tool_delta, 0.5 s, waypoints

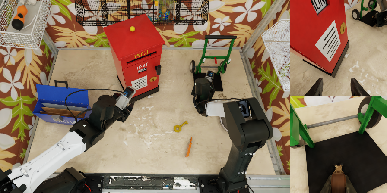R 299 832 485, 32 54 78, 93 -1 -37, 17. L -82 676 327, 44 50 75, 77 22 -60, 45. Camera 855, -1 89 45, 100 2 0

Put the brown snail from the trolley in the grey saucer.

R512577432512497490496 L500500499500500500499
